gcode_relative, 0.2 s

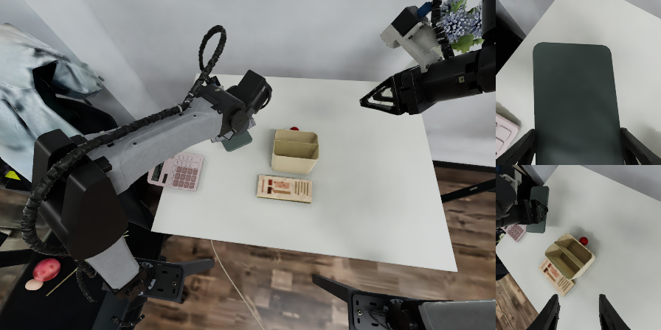R 390 -170 286, 31 56 -77, 63 -72 -28, 39. L 428 145 109, 50 30 -81, 53 -85 2, 82. Camera 97 12 614, 38 10 -92, 12 -99 -6

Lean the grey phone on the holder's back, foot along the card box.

T1 G91 G1 X4.0 Y23.5 Z2.4 A4.8 B1.1 C2.3 S40.8
T2 G91 G1 X-12.1 Y-7.1 Z16.5 A1.0 B-3.9 C-6.9 S41.4
